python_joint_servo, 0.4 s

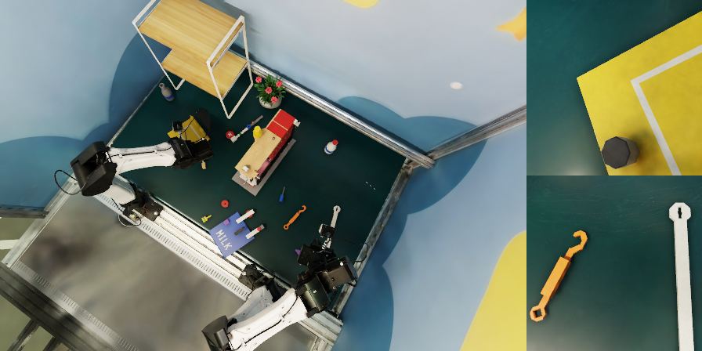R joints -29 59 52 -57 -25 -38, 238 -357 171, 55 15 -82, 26 -96 -1, 0. L joints -27 98 54 -52 -46 -72, 281 289 54, 28 65 -70, 70 -64 -32, 35. Camera 183 -180 1007, 18 11 -98, 53 -84 1
right.servo_j([-0.505, 1.028, 0.902, -0.992, -0.441, -0.671])
right.gripper.move(0.000)
left.servo_j([-0.476, 1.707, 0.946, -0.902, -0.798, -1.251])
left.gripper.move(0.035)

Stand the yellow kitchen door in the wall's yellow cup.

left.servo_j([-0.481, 1.633, 0.915, -0.858, -0.766, -0.801])
left.gripper.move(0.037)
